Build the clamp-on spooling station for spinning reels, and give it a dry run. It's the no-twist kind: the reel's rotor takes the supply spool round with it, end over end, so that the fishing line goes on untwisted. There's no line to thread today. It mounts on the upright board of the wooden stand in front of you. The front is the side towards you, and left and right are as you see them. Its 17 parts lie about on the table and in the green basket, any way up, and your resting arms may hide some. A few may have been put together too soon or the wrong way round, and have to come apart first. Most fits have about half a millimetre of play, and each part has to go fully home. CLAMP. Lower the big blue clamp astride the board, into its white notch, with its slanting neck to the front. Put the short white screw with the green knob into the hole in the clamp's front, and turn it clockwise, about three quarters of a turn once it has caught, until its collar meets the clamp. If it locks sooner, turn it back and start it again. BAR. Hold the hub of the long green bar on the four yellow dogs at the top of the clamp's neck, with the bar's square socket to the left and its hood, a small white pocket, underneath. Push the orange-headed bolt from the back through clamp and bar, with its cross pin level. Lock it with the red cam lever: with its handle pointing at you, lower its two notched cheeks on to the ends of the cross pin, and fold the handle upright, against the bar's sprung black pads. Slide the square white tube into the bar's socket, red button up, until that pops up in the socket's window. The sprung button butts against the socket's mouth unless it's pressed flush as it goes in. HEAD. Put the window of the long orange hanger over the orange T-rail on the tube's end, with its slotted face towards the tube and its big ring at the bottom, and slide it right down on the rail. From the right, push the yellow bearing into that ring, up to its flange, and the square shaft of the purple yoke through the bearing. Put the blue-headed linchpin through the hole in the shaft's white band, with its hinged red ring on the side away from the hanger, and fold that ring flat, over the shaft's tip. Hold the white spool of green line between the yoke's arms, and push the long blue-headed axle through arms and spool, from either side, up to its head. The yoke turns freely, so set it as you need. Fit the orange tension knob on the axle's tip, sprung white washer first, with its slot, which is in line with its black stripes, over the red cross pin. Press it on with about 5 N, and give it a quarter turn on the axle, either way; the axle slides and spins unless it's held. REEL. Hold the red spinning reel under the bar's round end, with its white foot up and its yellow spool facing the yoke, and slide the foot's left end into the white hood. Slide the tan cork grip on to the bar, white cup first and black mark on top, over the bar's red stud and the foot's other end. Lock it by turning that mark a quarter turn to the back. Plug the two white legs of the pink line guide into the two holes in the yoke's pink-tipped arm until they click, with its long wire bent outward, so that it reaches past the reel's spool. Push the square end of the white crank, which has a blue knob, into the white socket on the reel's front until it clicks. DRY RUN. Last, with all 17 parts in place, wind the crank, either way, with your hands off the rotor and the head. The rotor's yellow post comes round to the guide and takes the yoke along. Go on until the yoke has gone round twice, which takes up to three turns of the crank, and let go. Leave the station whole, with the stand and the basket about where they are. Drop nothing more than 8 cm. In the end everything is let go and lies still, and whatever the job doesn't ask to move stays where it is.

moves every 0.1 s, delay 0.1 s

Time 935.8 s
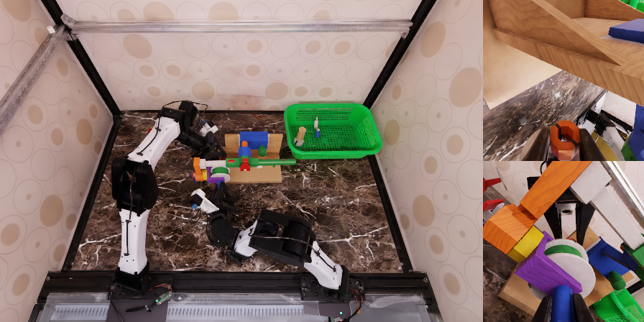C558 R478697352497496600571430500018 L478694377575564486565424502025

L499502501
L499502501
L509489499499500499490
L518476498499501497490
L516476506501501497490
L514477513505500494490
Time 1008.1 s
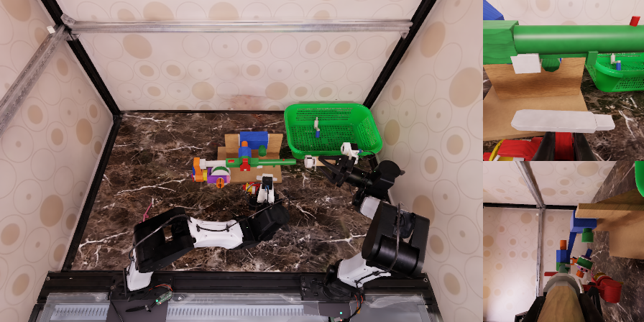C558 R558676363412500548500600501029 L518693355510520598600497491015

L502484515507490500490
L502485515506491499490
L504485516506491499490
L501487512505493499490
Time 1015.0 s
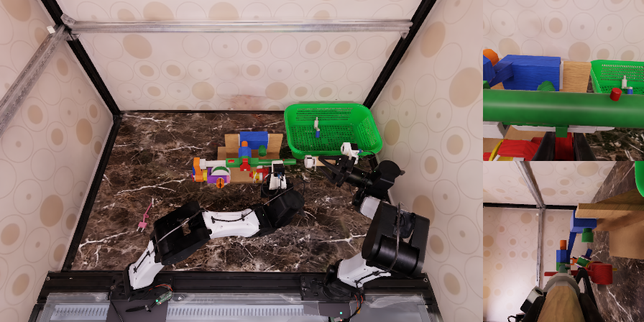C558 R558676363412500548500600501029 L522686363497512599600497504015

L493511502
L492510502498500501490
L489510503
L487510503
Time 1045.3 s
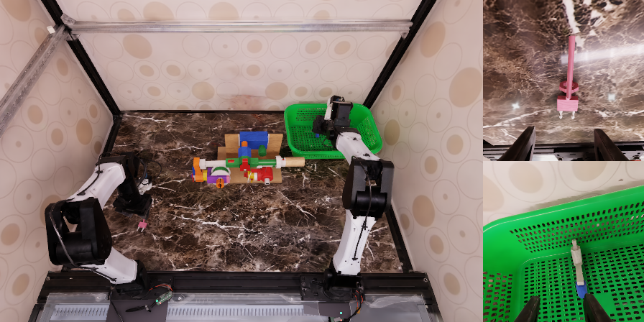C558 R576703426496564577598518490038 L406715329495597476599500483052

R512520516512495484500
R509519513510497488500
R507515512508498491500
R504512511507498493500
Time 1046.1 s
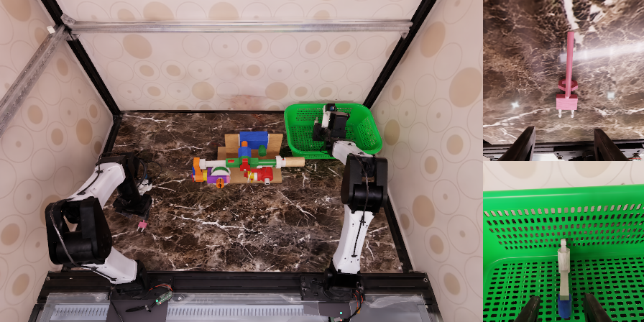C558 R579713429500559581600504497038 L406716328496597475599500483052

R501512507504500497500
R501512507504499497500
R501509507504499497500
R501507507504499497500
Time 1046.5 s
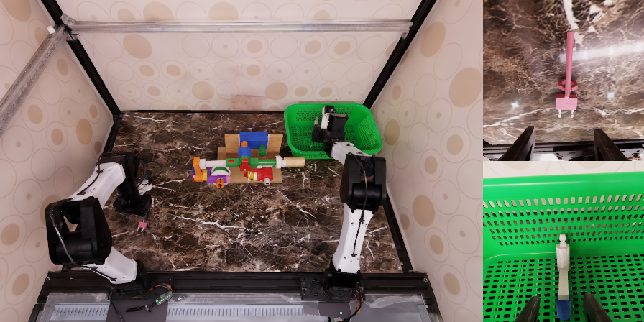C558 R579717429500560580600504497038 L406716328496597475599500483052

R501505507505499497500
R501504507505499497500
R501504507505500497500
R501504507505500497500
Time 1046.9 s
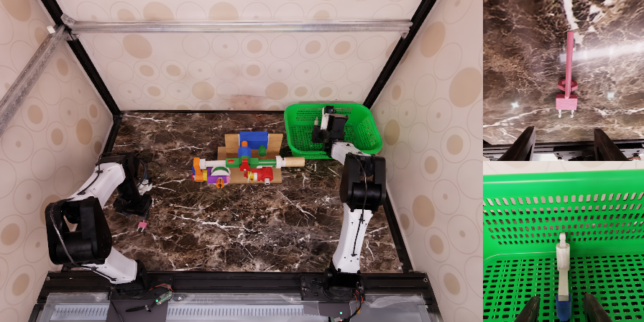C558 R580717429500559580600503498038 L406716328496597475599500483052

R501504506504500498500
R500501505503500498500
R500495504503500499500
R499494503
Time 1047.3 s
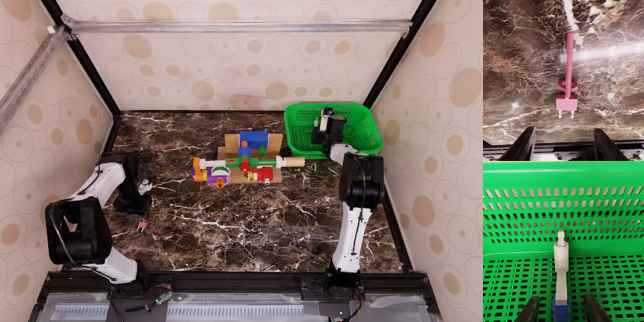C558 R580719430501558581600502498038 L406716328496597475599500483052

R499496502
R499497501
hold
hold
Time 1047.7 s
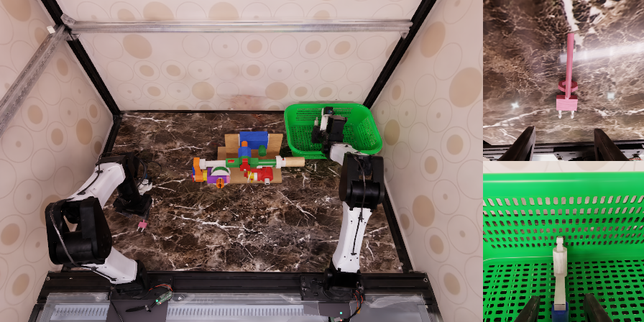C558 R580718431501556583600501497038 L406716328496597475599500483052

L501510501501500501509
L501518502503500502509
L501520501502500502500
L502520499
L502517500
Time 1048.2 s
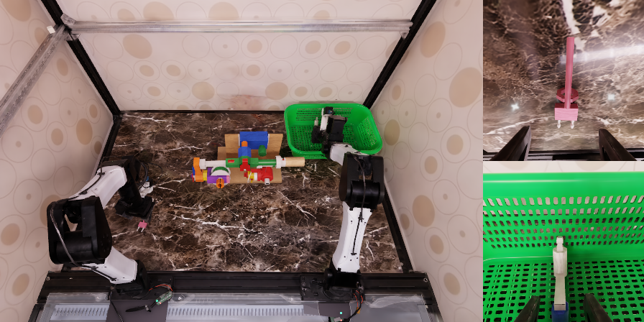C558 R580718431501556583600501497038 L406720328496597476599500483061

L503515498
L503510499
L502508499500500501500
L501508497
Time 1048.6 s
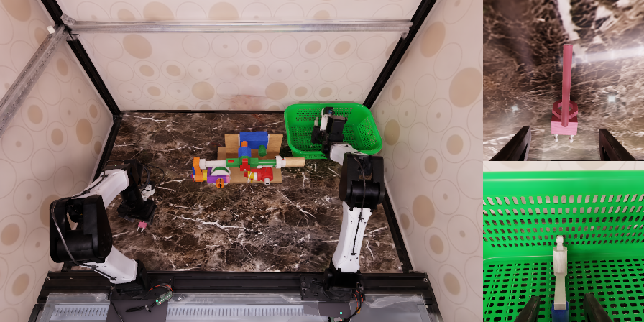C558 R580718431501557582600501497038 L407724327496597477599500483061

R500498500 L500510495498500501500
R500498501 L500509494
R500497501 L499508496
R500497501 L498508497
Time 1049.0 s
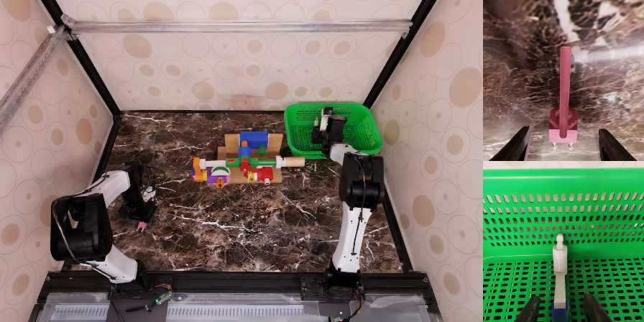C558 R580719430501557582600501497038 L407726327496597476599500483061

R500497501 L499506497
R500497501 L499504497
R500497501 L499502497
R500497501 L499502498
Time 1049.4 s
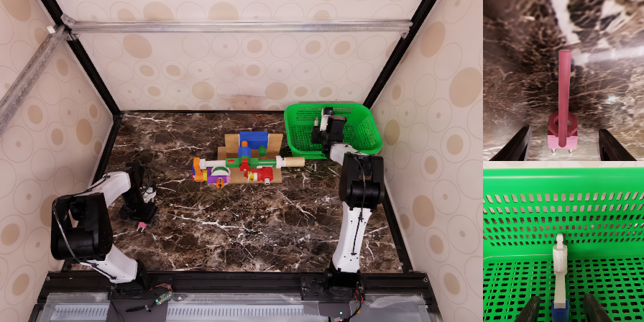C558 R580719430501557582600501497038 L407727326496597477599500483061

R500497501 L499502497
R500497501 L499502497
R500498501 L499502497
hold
hold
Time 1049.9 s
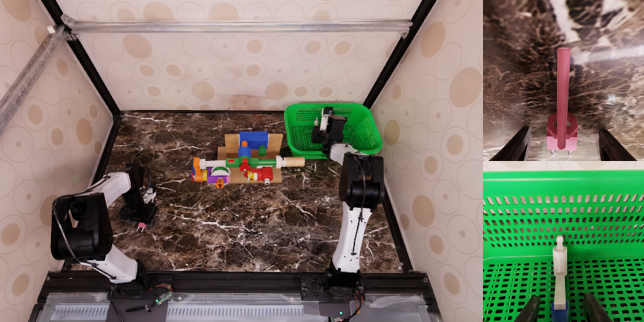C558 R580718431501557582600501497038 L407727326496597476599500483061

hold
hold
L500500500499500500460
L500500500499500500460
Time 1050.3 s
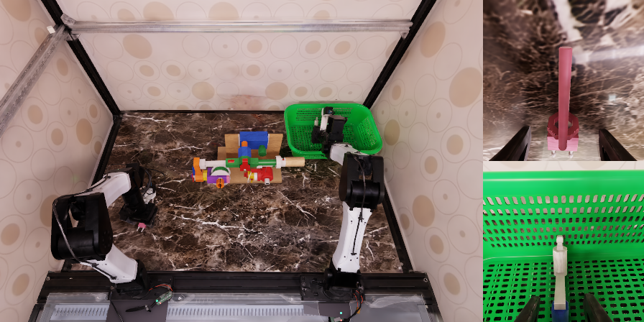C558 R580718431501557582600501497038 L407728326495597476599501483051

L500499500499500500460
L500498501500500500476
L500498501500499500477
L500498501500499500477
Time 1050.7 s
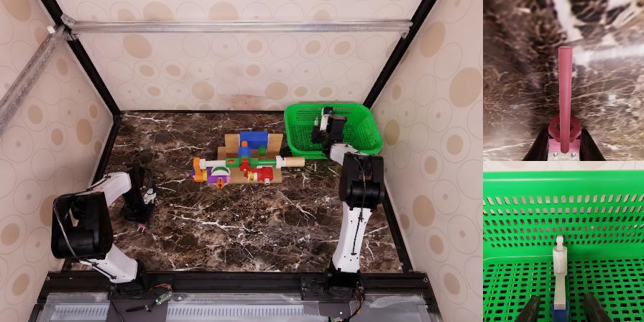C558 R580718431501557582600501497038 L407728326495597475599501483025

hold
hold
hold
hold
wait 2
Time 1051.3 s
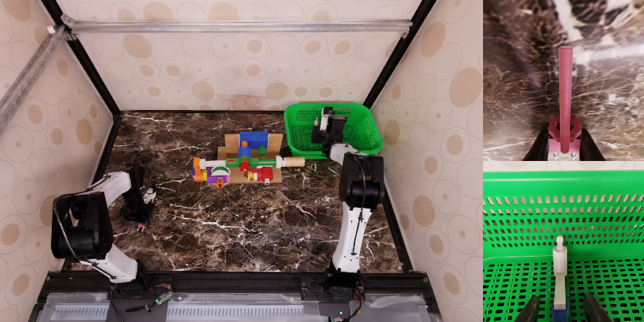C558 R580718431501557582600501497038 L407727326495597475599501483025

hold
R498500508501499500512
R496500516501498499512
R495506521501497499506
R494522518497497500500
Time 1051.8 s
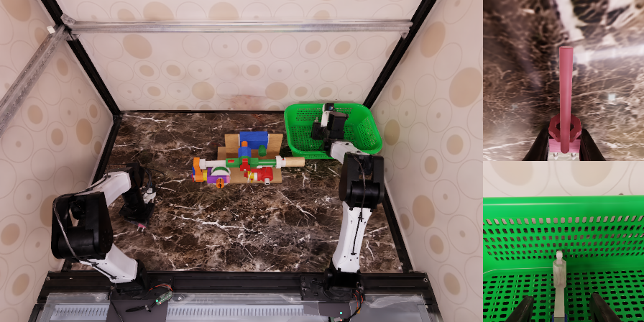C558 R581713435502553585600501498049 L407727326495597475599501483025

R493535507493498500500
R493539503492498500500
R493533503493498500500
R493526505495498500500
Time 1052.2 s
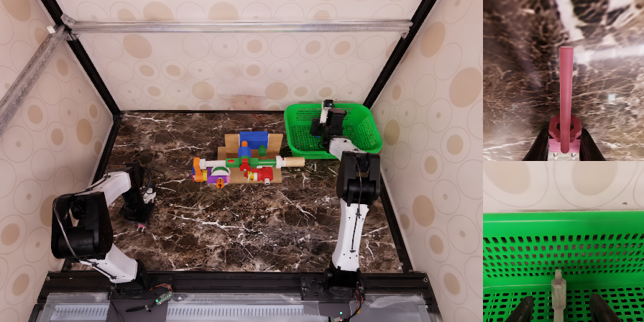C558 R581715439502553585600501498049 L407727326495597475599501483025

R495526503496499500500
R497528500495499500500
R498531500495499500500
R499531501495500500500
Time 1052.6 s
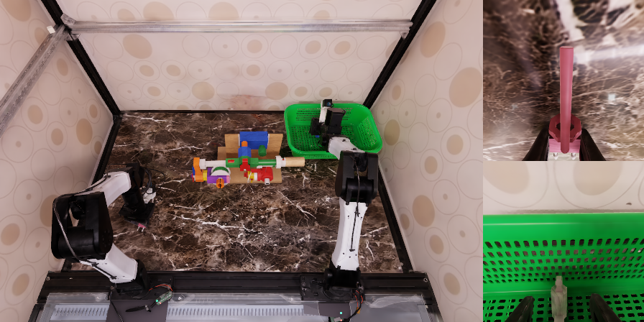C558 R581717441501553585600501498049 L407727326495597475599501483025

R500528500495500500500
R499525499496500500500
R499522497496499500500
R498521497496499500500
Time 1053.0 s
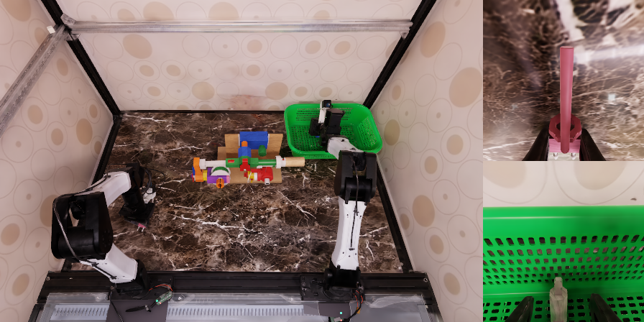C558 R581719442501554584600501498049 L407727326495597475599501483025

R499522497496499500500
R499522497496499500500
R499519497496499500500
R499513498
R499504499
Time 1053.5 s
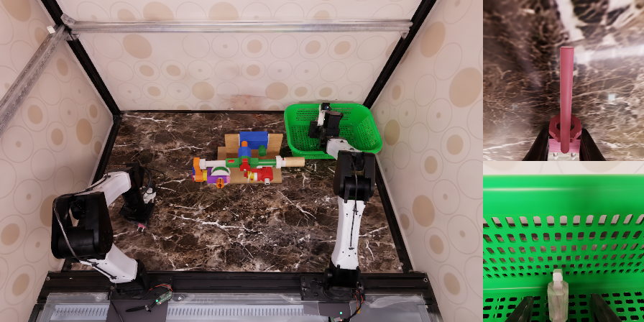C558 R581724441501556583600501498049 L407727326495597475599501483025

hold
hold
hold
R500499500500500500460
R500499500500500500460
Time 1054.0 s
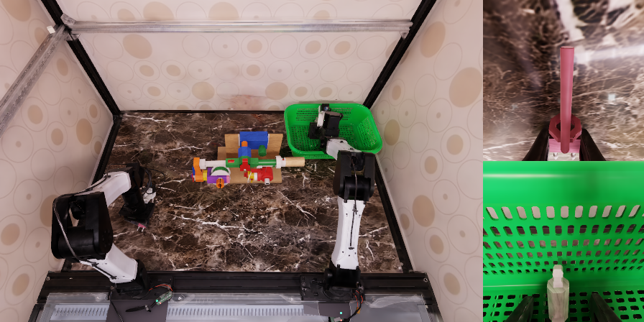C558 R581725441501557582600500498040 L407727326495597475599501483025

R500499500501500500470
R500498500501500500485
R500498500501500500485
R500499500501500500485
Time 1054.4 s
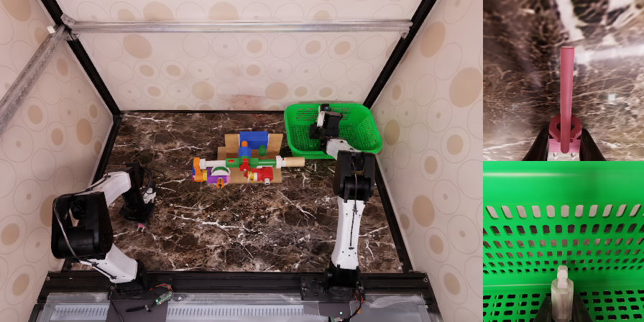C558 R581725441501557582600500498015 L407727326495597475599501483025

hold
hold
hold
hold
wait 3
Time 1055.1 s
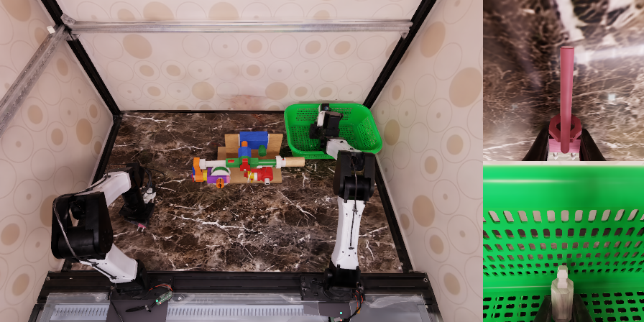C558 R581724441501556583600500498015 L407727326495597475599501483025

hold
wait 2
R498498494497500500490 L501492500
R497497488495499501490 L501483500499500500490
R495493485494497502490 L501479499
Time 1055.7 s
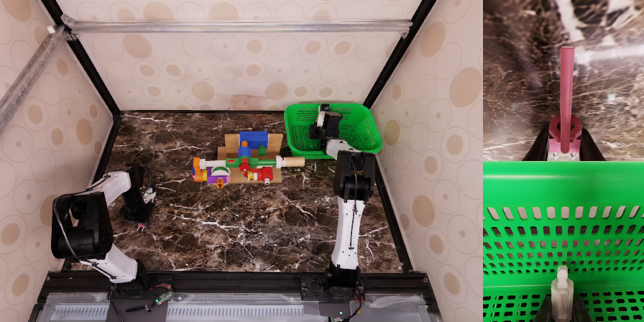C558 R580725441501556583600500498015 L406726326495597475599501483025

R493488483494496503490 L502478496498500500490
R492484483495495503490 L502477498500501502490
R492481482495495503490 L501475503503502503490
R491475480496495504490 L508474504509506505490
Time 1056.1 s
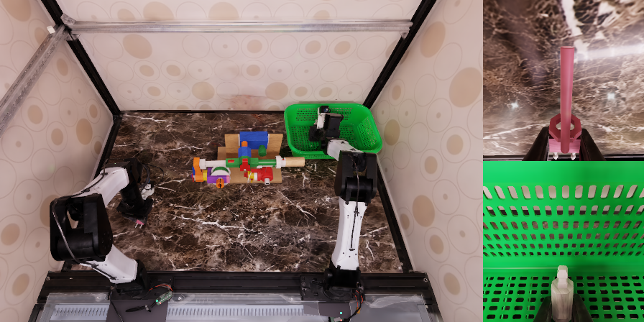C558 R578725436497561579600503502015 L406721327495597475599501484025

R491470479496494504490 L515474502514511507490
R489464473496493506490 L517479499514511506490
R487460469497492507490 L512487497512509505490
R490467474497494506490 L505496498507505504490
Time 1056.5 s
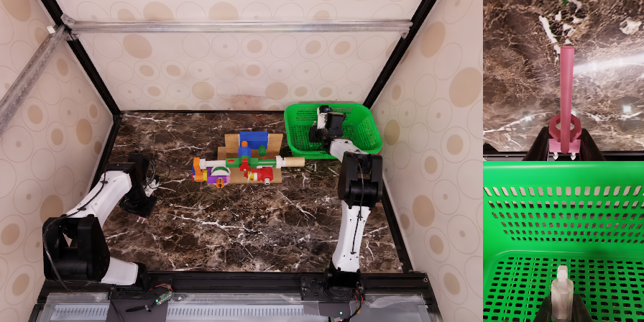C558 R574719430489564576599508508015 L411713329489599490596508474025

R490468474498494506490 L504499500506504503490
R489469471498493506490 L505498502508505503490
R488470465496493507490 L506497503509505503490
R487464464498492507490 L509494502511506503490
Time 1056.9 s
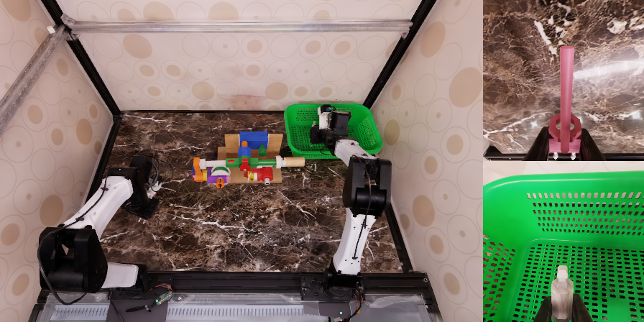C558 R571711422480564574598514514015 L413712329486599496595512470025

R486461464500491508490 L511493502513508504490
R485464461500490508490 L513493501514509504490
R489475472499493506490 L508495502511506503490
R490479470500492507490 L508495503511505504490
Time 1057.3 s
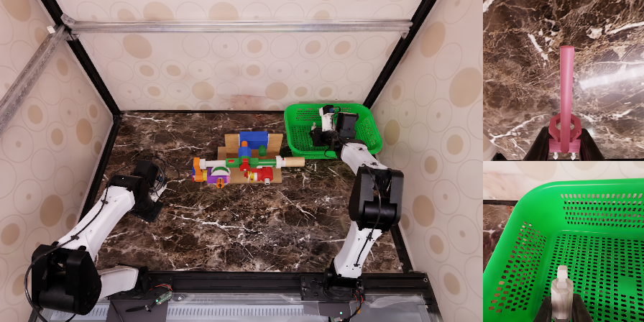C558 R567701412470562573595521521015 L417710328484598508591517463025

R489481465500491508490 L510495502512506504490
R489479457500490510490 L514493501514508505490
R489473456504489510490 L516489501516508504490
R488471456507487511490 L517488502516508505490
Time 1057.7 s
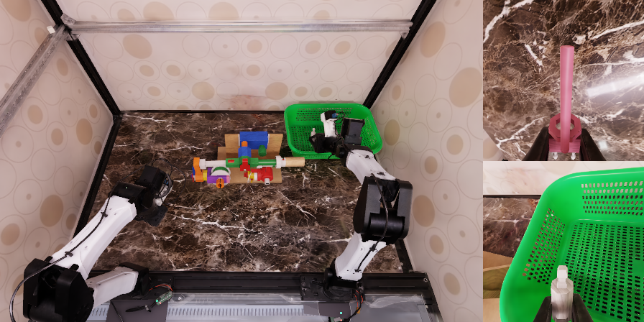C558 R564697401460560570592528528015 L421708328483597519587524457025

R487476457507487511490 L516489502515507504490
R488482458507487511490 L513491503514505504490
R488486458507487510490 L510493504512503503490
R488490455506486510490 L509493504511503503490
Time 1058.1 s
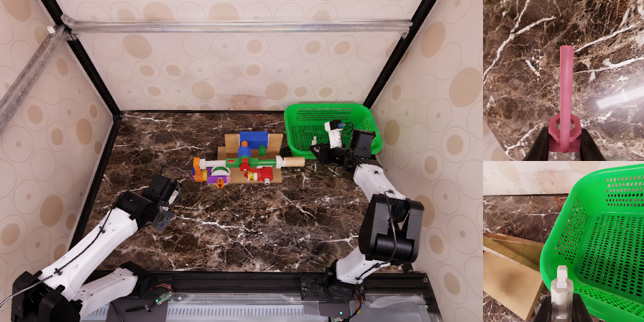C558 R561693385446551567584537539015 L428704327482593533581533451025

R490489465506488508490 L506494505509502502490
R491492467505489508490 L509492504511503502490
R491496466504489508490 L513490504513505502490
R491501461502488508490 L521487507514507501490
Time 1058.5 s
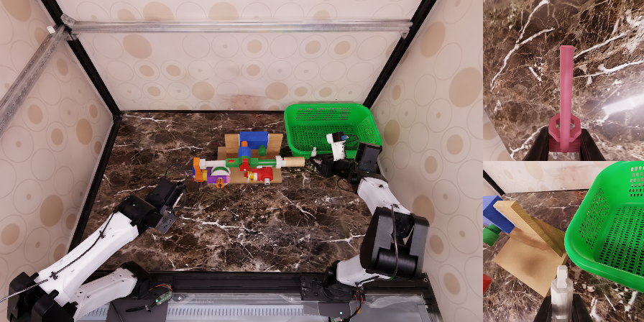C558 R559693376438545563578542547015 L431702327482590539578537450025

R492502459501488509490 L524485510515507501490
R490502456501487510490 L523484513515506501490
R488504451501487512490 L523482515515505500490
R487504452501487513490 L521481516514504499490
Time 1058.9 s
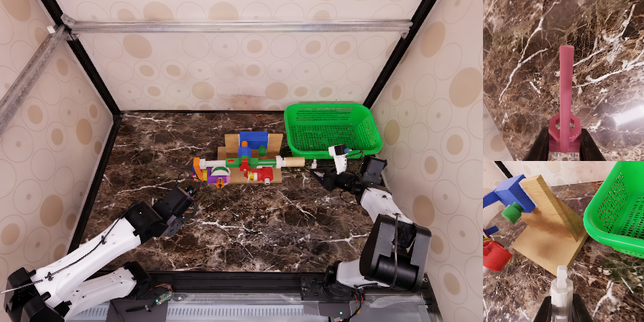C558 R559696364429540558570547554015 L438699327484586548571544445025

R483505453500487513490 L530481516516506499490
R480505454500488513490 L539481516519509500490
R480504458499489512490 L539483515518509500490
R476506463497489510490 L540483515520509499490
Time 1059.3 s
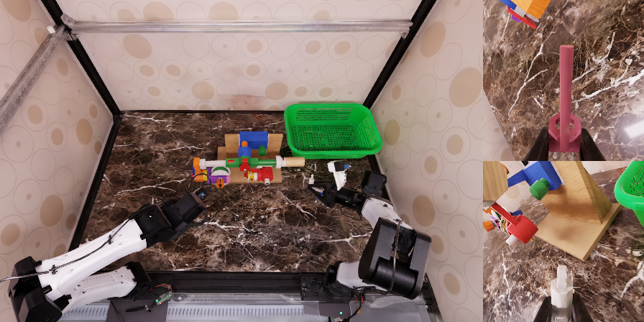C558 R554701350419532549558554561015 L448697329489580559562552441025

R471507468496487508490 L543483514521509498490
R470509472495488507490 L542484513520509498490
R466514473492487505490 L539489510518508498490
R465518475490487503490 L535491509516508499490
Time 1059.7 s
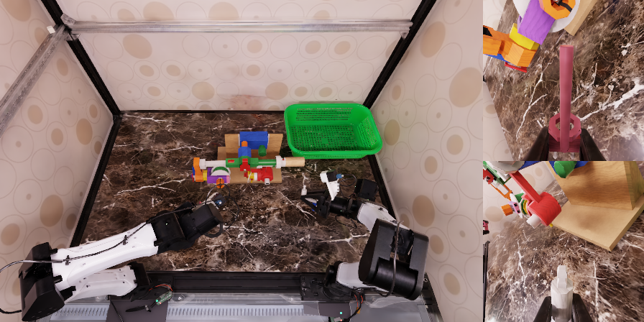C558 R548704343414530541551555566015 L459695330495572569556560442025

R473514481491489502490 L526492508513506499490
R473514482491489502490 L526495506513507500490
R471514482490488501490 L528496504513508500490
R475512484491490501490 L523498503511507500490
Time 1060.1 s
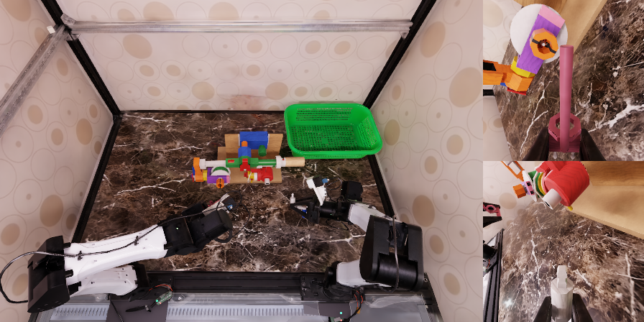C558 R538708338409531527541559569015 L467695331500565576551565444025

R486508489492495501490 L529500505513509502490
R497504495494500500490 L535500509515511504490
R500503496494500500490 L536500508515511504490
R500503496494501501490 L533498508514510504490
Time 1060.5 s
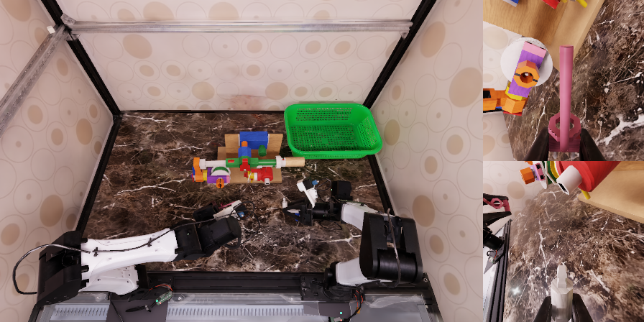C558 R533710335407532520536561571015 L476697332505559581541572444025

R500502496494500501490 L528493509514509503490
R500502496494500501490 L528493509514509504490
R500501496495500501490 L527494508514509505490
L529492515514509509490
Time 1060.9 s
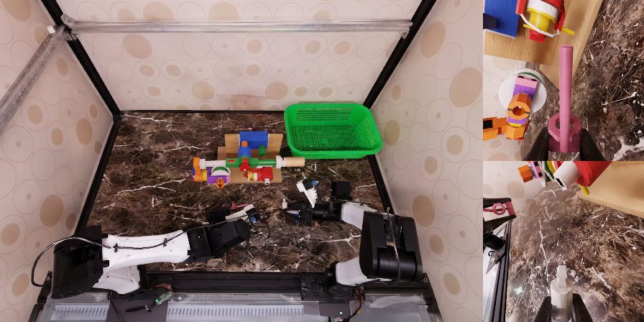C558 R533711334407532519536563569015 L484698334510552585531579448025

L531490522514510513490
R500498502 L529484529514509514490
R500498502 L526475534513508512490
R500498503 L520469536512506508490
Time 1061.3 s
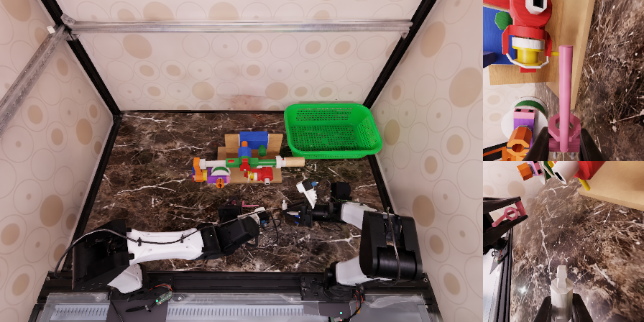C558 R533711334407532518535565567015 L492699340511546588509588453025

R500498502 L517471534510505506490
R500498502 L514478524508505503490
L511486520506504501490
L509490517505503500490
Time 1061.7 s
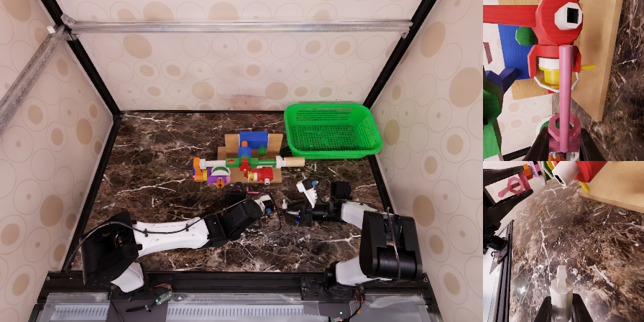C558 R533711334407532518535565567015 L494694348510541590502591458025

L507491518504502499490
L507493515504501498490
L506494511503501497490
L506496508503501497490
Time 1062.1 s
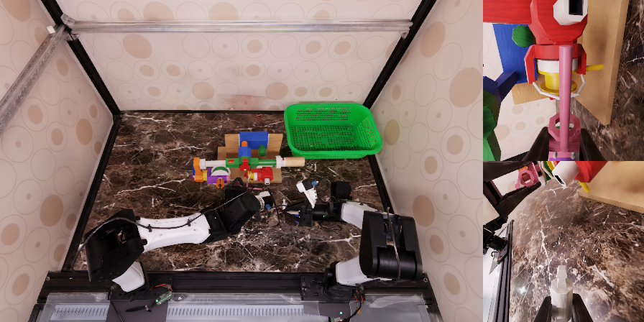C558 R533711334407532518535565567015 L493695353509541591497591459025

L505497508503500497490
L504498508503500497490
L503498508503500497490
L504496506503500496490
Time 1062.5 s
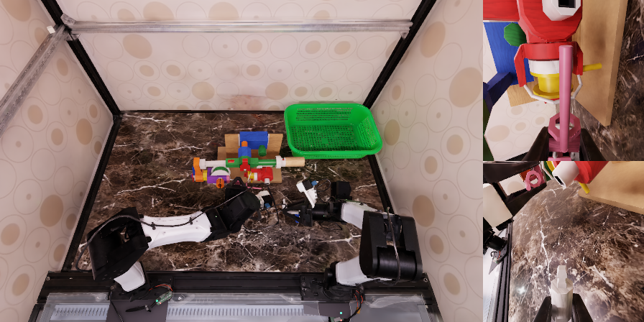C558 R533711334407532518535565568015 L493697354508542591496591459025

L505495504503500496490
L505494503503500496490
L505494503503500496490
L505494503503500496490
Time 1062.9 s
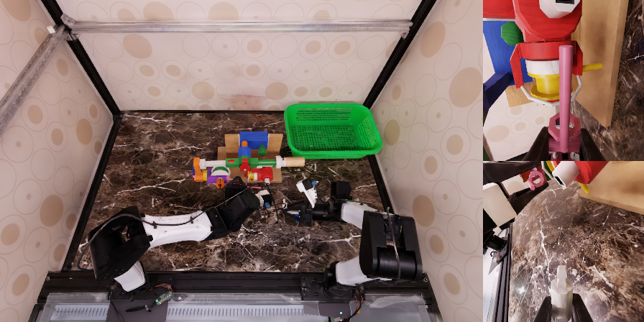C558 R533711334407532518535565568015 L493697355508542591496591459025

L505494503503500496490
L504494503503500496490
L503495502502500497490
L501497501
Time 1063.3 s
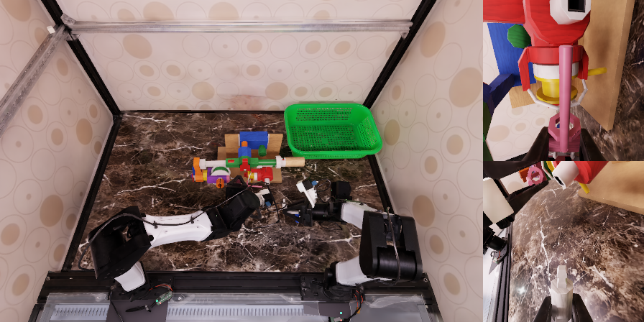C558 R533711334407532518535565568015 L494696355509540591498592460025

hold
hold
hold
hold
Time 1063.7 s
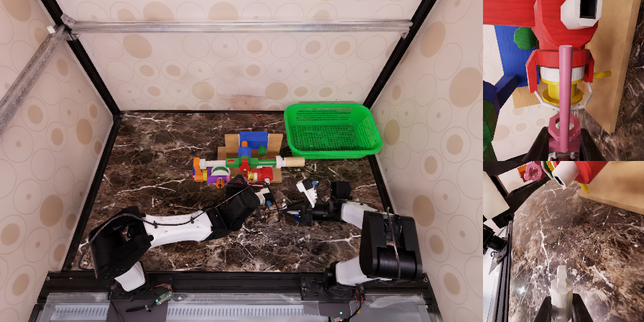C558 R533711334407532518535565568015 L494696356510539592500592461025

L496503499500501501490
L494504498
L493504498499502500490
L496499499500502498490
L500492501501502496490
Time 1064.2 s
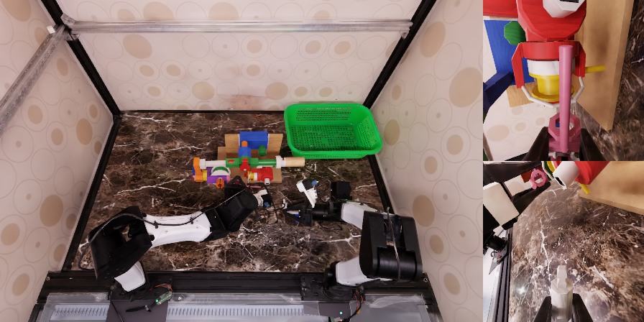C558 R533711334407532518535565568015 L493698356509539591498592461025

L500490501501502496490
L500490500501501497490
L500491499501501497490
L500491499501501497490
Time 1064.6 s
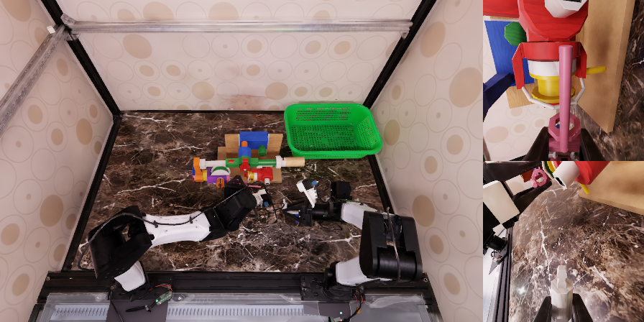C558 R533710334407532518535565568015 L493698356511539591498592461025

L500491499501501497490
L500492499
L500493499
L500496499
hold
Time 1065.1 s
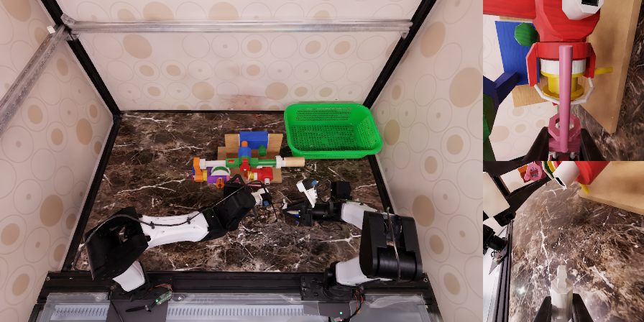C558 R533710334407532518535565568015 L493695356512538592500592462025

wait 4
L499501500
L498501500
L498501500
L498500500
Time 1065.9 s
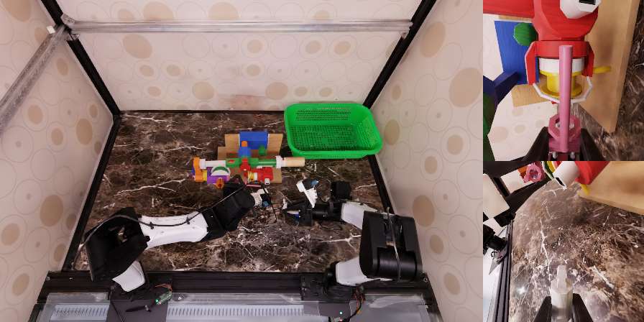C558 R533710334407532518535565568015 L493696356512538592500592461025

L497500500
L496500500
L496500500
L496500501
